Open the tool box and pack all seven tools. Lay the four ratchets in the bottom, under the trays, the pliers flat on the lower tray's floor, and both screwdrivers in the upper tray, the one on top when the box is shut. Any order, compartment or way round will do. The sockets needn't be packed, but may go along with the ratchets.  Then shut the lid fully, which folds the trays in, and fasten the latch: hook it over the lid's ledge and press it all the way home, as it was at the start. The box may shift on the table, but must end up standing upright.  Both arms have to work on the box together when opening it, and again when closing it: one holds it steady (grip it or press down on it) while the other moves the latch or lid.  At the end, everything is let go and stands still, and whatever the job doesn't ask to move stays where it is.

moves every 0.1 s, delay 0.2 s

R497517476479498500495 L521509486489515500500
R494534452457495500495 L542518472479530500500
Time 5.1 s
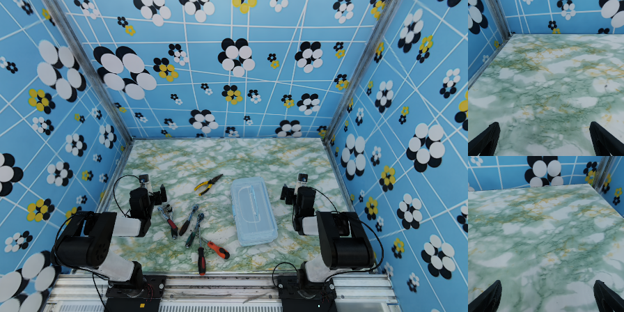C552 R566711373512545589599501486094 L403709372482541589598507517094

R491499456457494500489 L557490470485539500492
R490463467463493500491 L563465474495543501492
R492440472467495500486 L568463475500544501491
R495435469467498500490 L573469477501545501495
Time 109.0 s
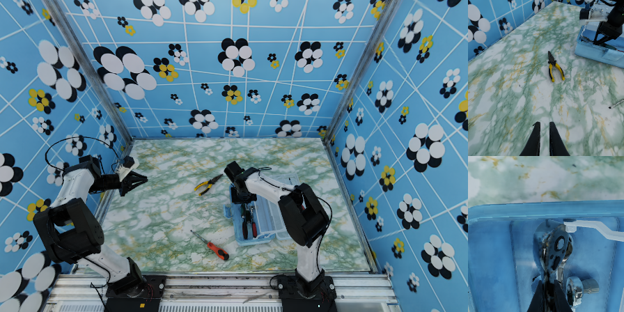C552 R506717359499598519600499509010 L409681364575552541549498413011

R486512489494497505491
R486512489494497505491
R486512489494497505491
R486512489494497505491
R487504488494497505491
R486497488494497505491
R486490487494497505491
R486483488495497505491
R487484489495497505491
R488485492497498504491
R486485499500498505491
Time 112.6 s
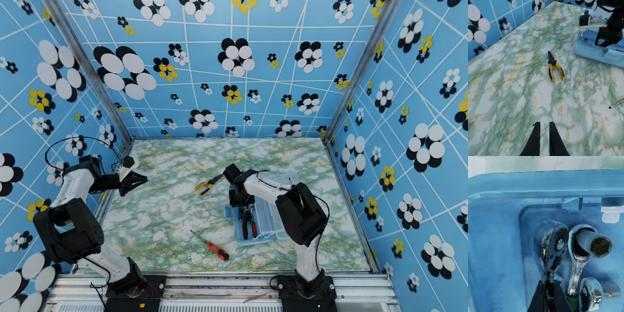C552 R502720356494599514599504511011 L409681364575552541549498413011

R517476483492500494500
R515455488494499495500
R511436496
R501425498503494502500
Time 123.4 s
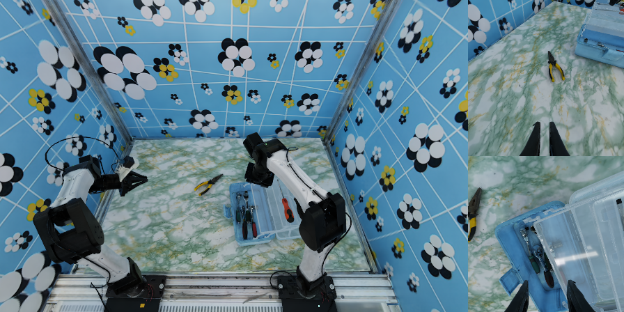C552 R513685364494599515594511467040 L409681364575552541549498413011

R436508538503532504500
R420505561514531513500
R430524552513529511506
R450545531506526506506
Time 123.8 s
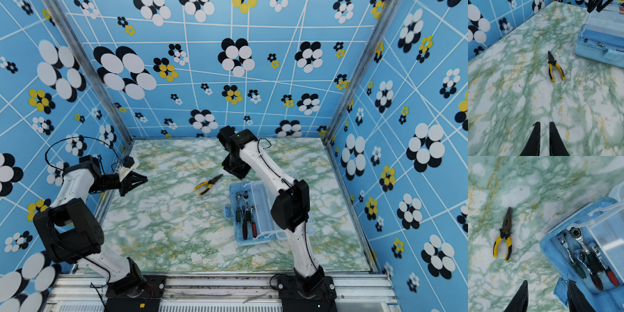C552 R494686375492598518583516447040 L409681364575552541549498413011

R476556507496520499500
R485551504496515497500
R491529505500510498500
R495512505502507498500
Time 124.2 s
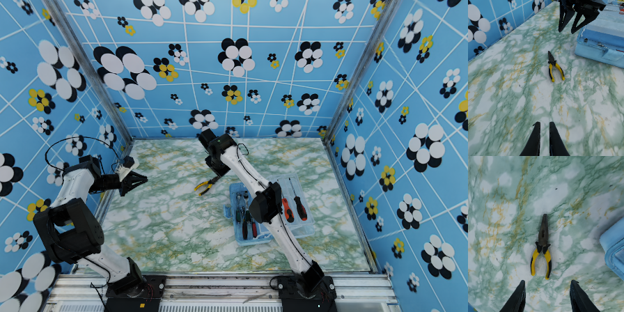C552 R478698385490597524569524432045 L409681364575552541549498413011

R496502504504504499500
R496501503504503499500
R498505501502502497500
R498506500502502497500
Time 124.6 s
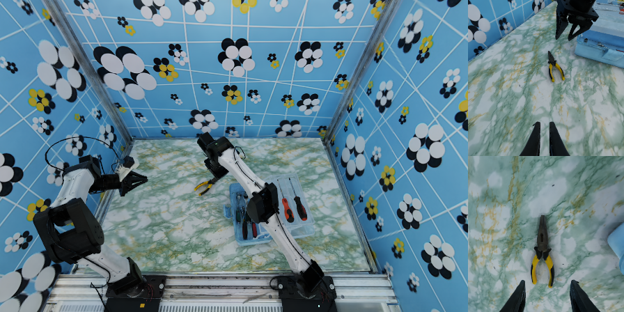C552 R477702386491597524565524428045 L409681364575552541549498413011

R498506500501501497500
R499505501
R501503501
R502500500
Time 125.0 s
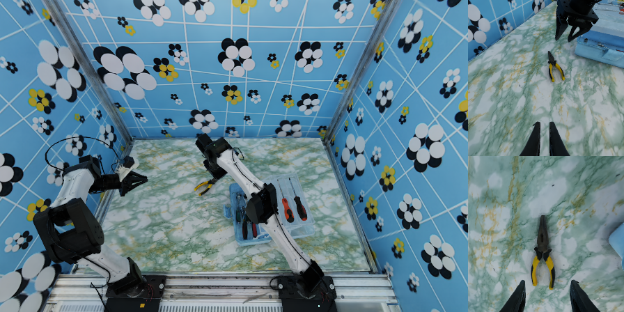C552 R476703386493596525565524427045 L409681364575552541549498413011

R503499499
R502499499
hold
hold
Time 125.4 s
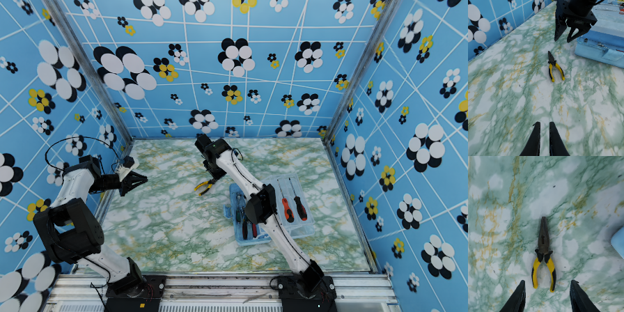C552 R476704386494596526564524427045 L409681364575552541549498413011

hold
hold
hold
hold
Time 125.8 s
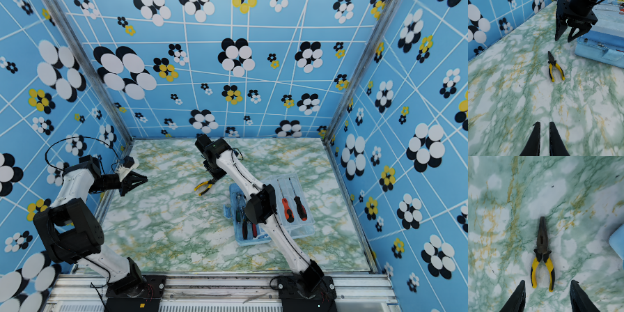C552 R476704386494596526564523427045 L409681364575552541549498413011

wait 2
R493513509502501502500
R487526517503502503500
R487541520502502503493
R488549519501501501493
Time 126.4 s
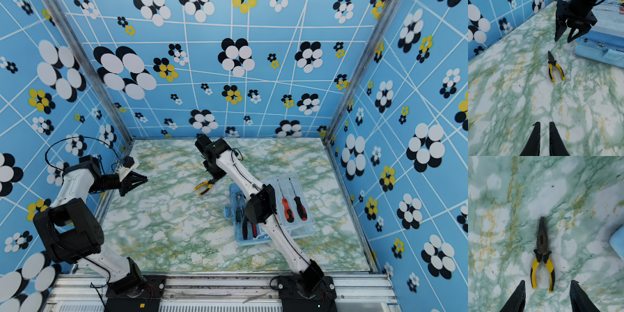C552 R476705387494596526564524427045 L409681364575552541549498413011

R492542516
R494532513501501501500
R497521512
R498516511
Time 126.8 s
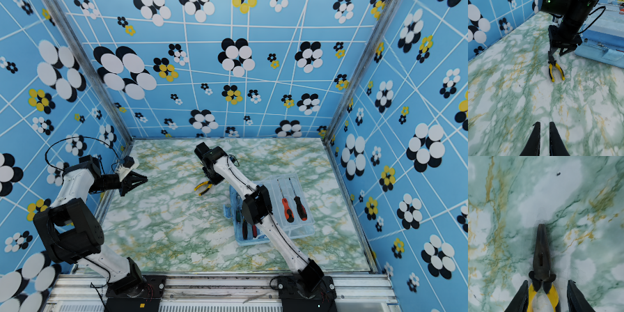C552 R473721390496597524564521426039 L409681364575552541549498413011

R499514509
R500513508
R500510506
R500507504
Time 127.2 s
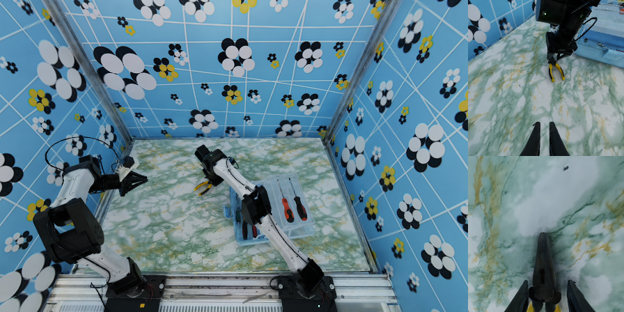C552 R472726392495597525564522426039 L409681364575552541549498413011

R501507504
R501507505
R500507505
R500507504
